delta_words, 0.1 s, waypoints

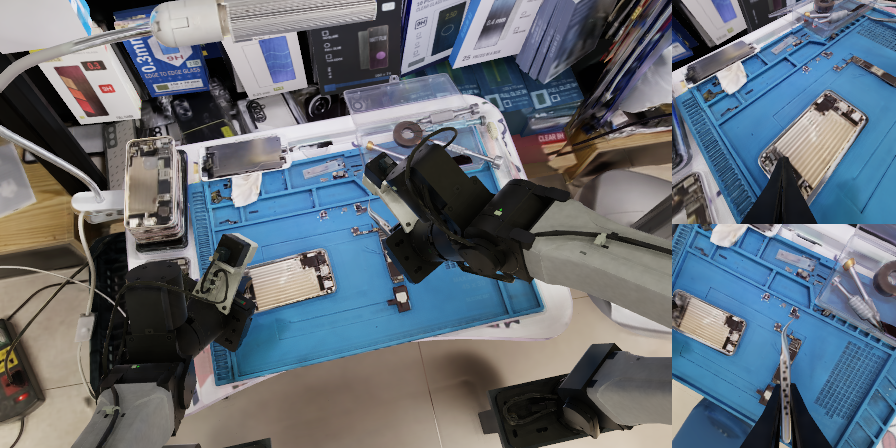R 87 702 258, -29 91 28, 76 4 65, 10. L -126 756 214, 38 66 64, 86 -1 -50, 0. Camera 780, 0 93 37, 100 0 0

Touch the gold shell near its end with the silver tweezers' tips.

R left 29 up 16 near 27 tipnear 10 cw 1 tipright 3 close 10 L down 12 near 6 tipnear 2
